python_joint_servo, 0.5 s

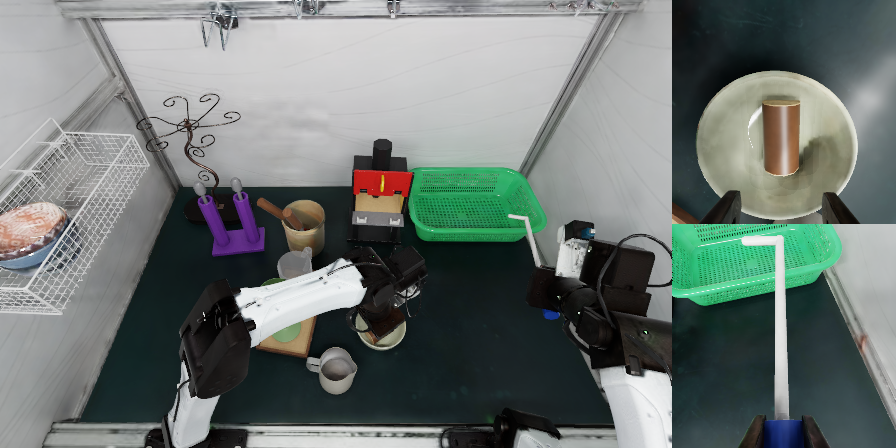R joints -14 47 60 -54 1 1, 243 -361 262, 73 -18 -66, -24 -97 0, 22. L joints -59 118 102 -63 -1 -2, 229 -72 103, 11 -16 -98, -84 -54 -1, 48. Camera -78 14 792, 65 1 -76, 1 -100 -1
right.servo_j([-0.244, 0.813, 1.039, -0.950, 0.010, 0.012])
right.gripper.move(0.022)
left.servo_j([-1.034, 2.052, 1.772, -1.098, -0.012, -0.033])
left.gripper.move(0.048)

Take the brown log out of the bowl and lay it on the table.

right.gripper.move(0.000)
left.servo_j([-1.040, 2.083, 1.786, -1.105, -0.034, -0.056])
left.gripper.move(0.047)
